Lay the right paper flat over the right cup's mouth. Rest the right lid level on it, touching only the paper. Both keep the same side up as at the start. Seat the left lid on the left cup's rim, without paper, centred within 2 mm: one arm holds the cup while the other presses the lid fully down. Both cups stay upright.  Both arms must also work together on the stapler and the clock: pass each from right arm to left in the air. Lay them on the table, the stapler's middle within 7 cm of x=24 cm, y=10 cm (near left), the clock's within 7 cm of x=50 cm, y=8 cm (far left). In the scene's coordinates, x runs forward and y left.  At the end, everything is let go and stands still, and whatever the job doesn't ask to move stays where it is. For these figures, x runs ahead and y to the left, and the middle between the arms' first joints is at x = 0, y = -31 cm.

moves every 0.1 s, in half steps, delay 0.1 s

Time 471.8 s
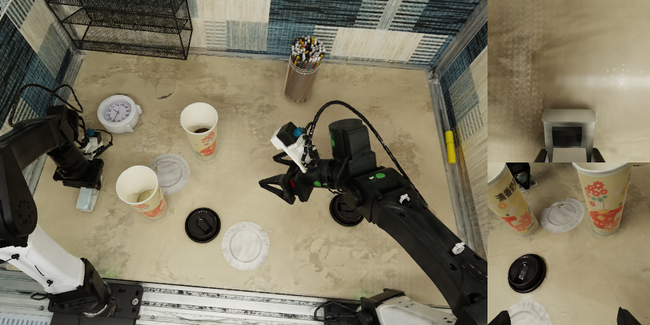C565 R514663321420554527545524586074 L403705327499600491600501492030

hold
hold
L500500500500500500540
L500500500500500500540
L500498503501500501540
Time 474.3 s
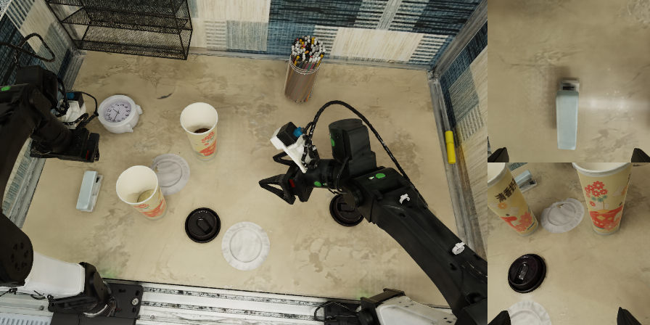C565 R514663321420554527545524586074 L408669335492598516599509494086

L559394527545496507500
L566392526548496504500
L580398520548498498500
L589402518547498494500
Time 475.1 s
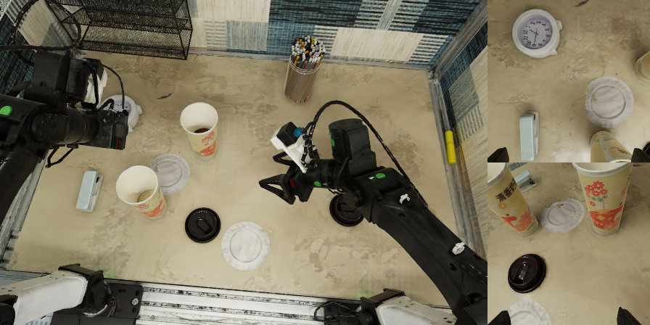C565 R514663321420554527545524586074 L435643336499586552599507489086

L552464517523498489500
L561464511524498488500
L579462508524502485500
L559466510523500486500
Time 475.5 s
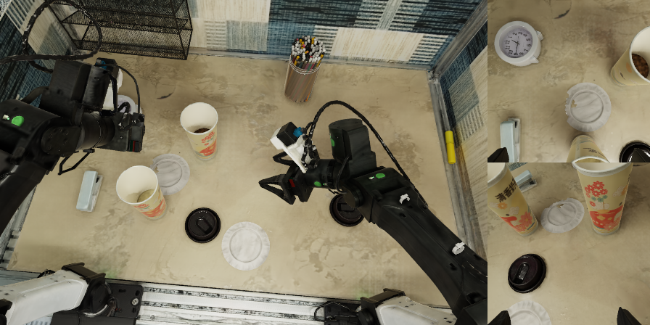C565 R514663321420554527545524586074 L445640334505583556599503486086

L555472508520500486500
L564478503517500486500
L582482496516504485500
L562486501514502486500
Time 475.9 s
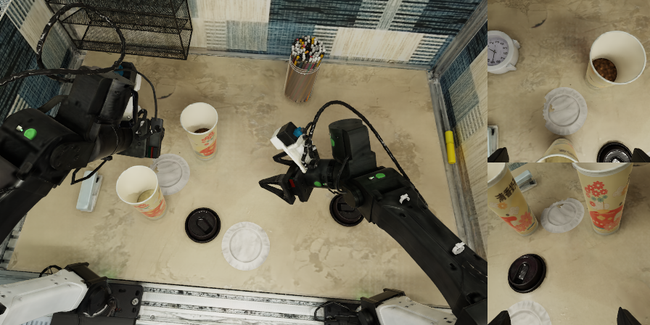C565 R514663321420554527545524586074 L456638330513580559598498481086

L557496501513500488500
L562506496509500489500
L578514483507504487500
L560510493507502490500
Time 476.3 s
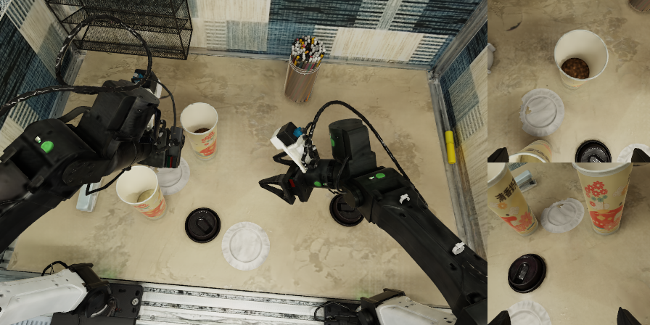C565 R514663321420554527545524586074 L466638326520578559597493476086

L557520493506500492500
L558528489503500494500
L571540476500504494500
L555532489
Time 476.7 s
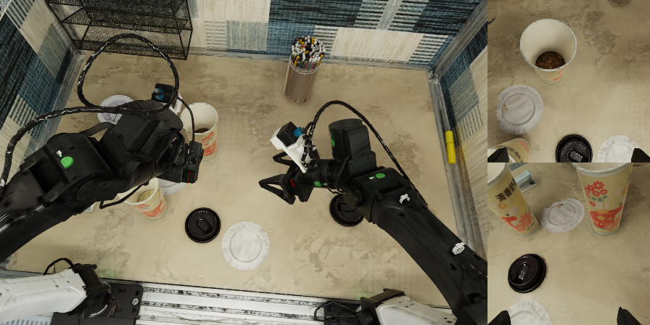C565 R514663321420554527545524586074 L475641320525578557595490471086

L548538487502498496500
L550542483502498496500
L557554470500502497500
L546544481
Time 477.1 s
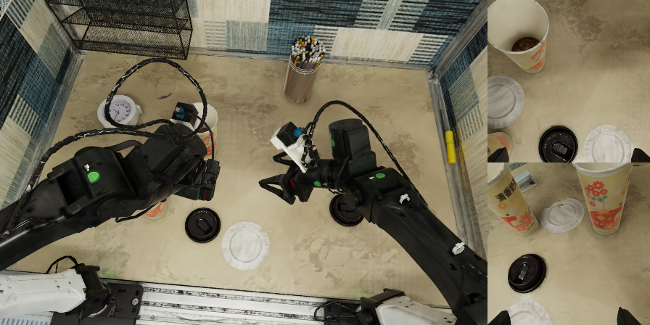C565 R514663321420554527545524586074 L481647314528580553594488468086

L537548484500498500500
L534554478501496501500
L539570466498500504500
L530558479
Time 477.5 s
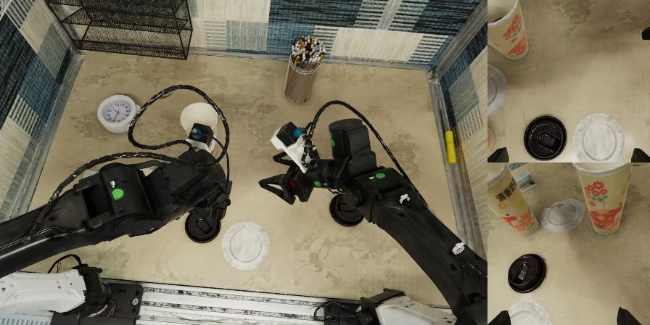C565 R514663321420554527545524586074 L486654307528582549593489465086

L517560483501496504500
L510562482501494504500
L508578470501496507500
L508558482503496506500
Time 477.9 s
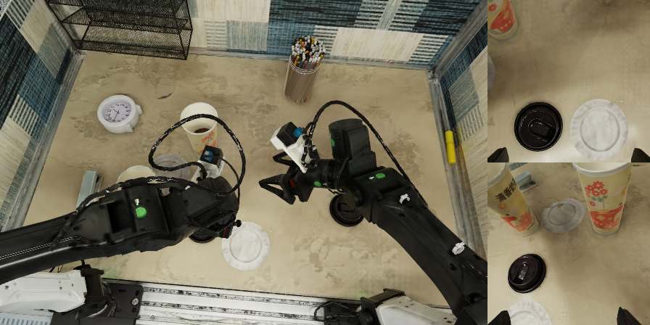C565 R514663321420554527545524586074 L487664301525585546593492465086

L496560487503492506500
L486564491504490507500
L474580484503490511500
L480560491504492507500
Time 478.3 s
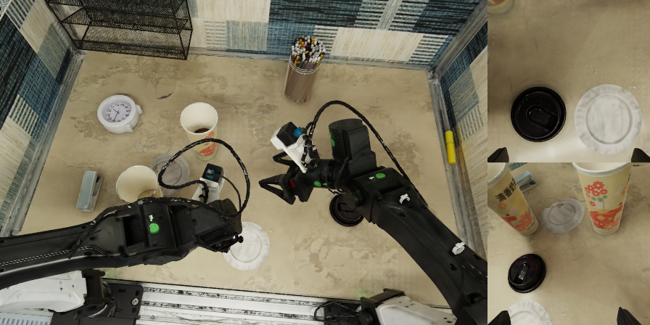C565 R514663321420554527545524586074 L484674297519588544594497467086

L479548498506490506500
L479540504507490502500
L473542501507490504500
L475538499507492504500
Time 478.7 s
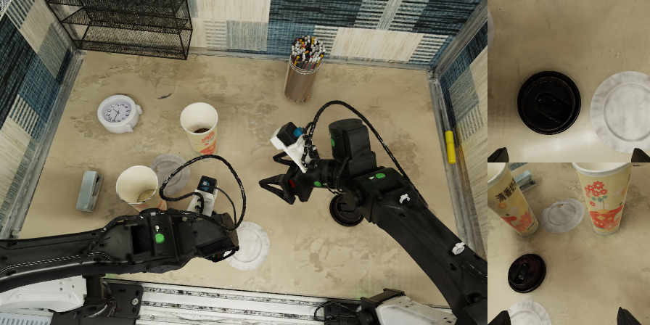C565 R514663321420554527545524586074 L479682295513589544596500471086

L483524502508494500500
L489518503509494497500
L489514503509494497500
L490514501509496497500
